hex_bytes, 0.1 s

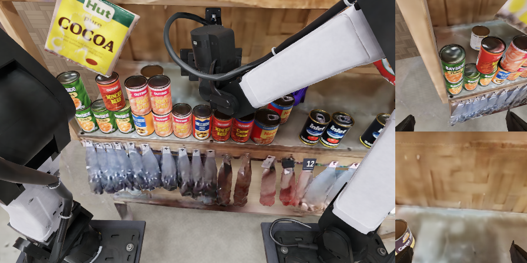R 28 294 529, 0 18 98, 100 -1 0, 92. L -338 271 338, 28 47 84, 95 0 -31, 85. Camera 494, 0 74 67, 100 0 0

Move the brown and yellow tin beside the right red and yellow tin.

8107958847FB8057F80008008008007FD8007F8105
